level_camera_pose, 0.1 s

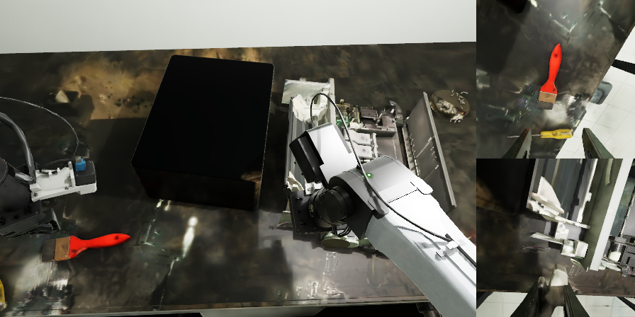R 134 541 234, 0 95 31, 99 -3 10, 25. L -322 511 219, 9 100 3, 41 -1 -91, 52. Camera 699, 0 83 55, 100 0 0
R534635308500595531599497510025 L419628305509600503541499409052

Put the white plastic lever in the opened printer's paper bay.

R549627319498593538600499507021
